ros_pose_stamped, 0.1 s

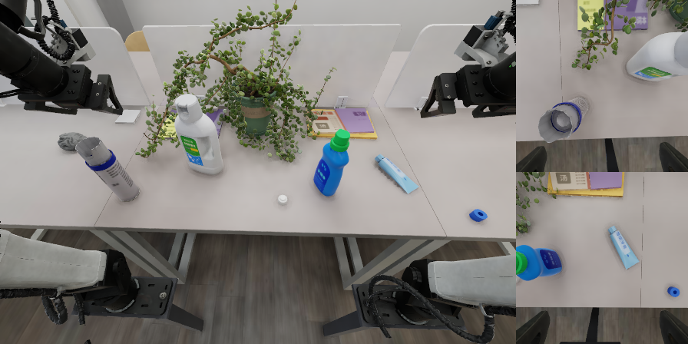R 273 -353 307, 47 -1 -89, 0 -100 1, 94. L 278 350 304, 46 -1 -89, -1 -100 1, 94. Camera -86 2 548, 64 3 -77, 3 -100 -1
right_pose: {position: {x: 0.2731, y: -0.3527, z: 0.3072}, orientation: {x: 0.971, y: 0.003, z: 0.240, w: 0.006}}
right_gripper: {position: 0.0940}
left_pose: {position: {x: 0.2777, y: 0.3498, z: 0.3037}, orientation: {x: 0.972, y: -0.001, z: 0.237, w: 0.007}}
left_gripper: {position: 0.0940}

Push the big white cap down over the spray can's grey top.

left_pose: {position: {x: 0.2865, y: 0.3428, z: 0.3045}, orientation: {x: 0.969, y: -0.002, z: 0.247, w: 0.004}}
